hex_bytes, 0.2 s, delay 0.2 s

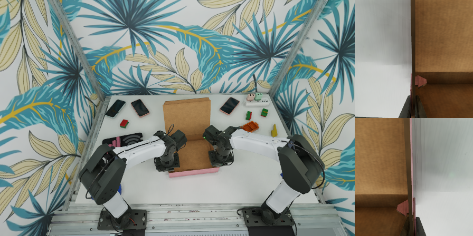R 183 808 352, 0 100 -2, 99 0 11, 5. L -54 799 328, 1 100 0, 99 -1 11, 5. Camera 859, -1 78 62, 100 2 0

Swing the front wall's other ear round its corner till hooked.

800801803800800800FFF8038048007F88037F8FFF
